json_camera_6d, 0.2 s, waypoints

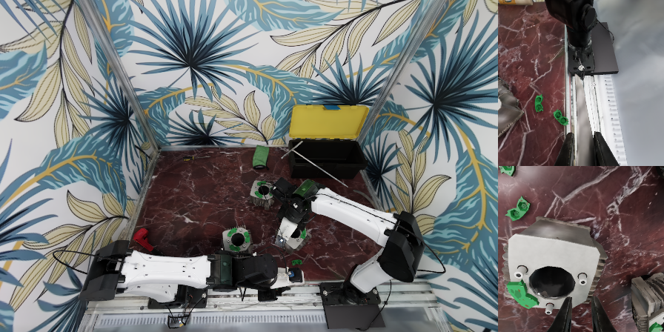R 148 221 786, -5 57 82, -86 -44 25, 19. L 113 360 632, 76 43 49, -3 77 -64, 17. Camera 880, 1 -62 -78
{"right": {"position": [0.148, 0.221, 0.786], "rotation": [-0.505, 0.691, -0.518, -0.862, -0.440, 0.253], "gripper": 0.019}, "left": {"position": [0.113, 0.360, 0.632], "rotation": [0.652, -0.469, -0.596, -0.025, 0.772, -0.635], "gripper": 0.017}}

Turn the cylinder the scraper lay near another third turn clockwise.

{"right": {"position": [0.141, 0.219, 0.779], "rotation": [-0.472, 0.700, -0.536, -0.878, -0.425, 0.219], "gripper": 0.020}, "left": {"position": [0.113, 0.360, 0.632], "rotation": [0.652, -0.469, -0.596, -0.025, 0.772, -0.635], "gripper": 0.000}}
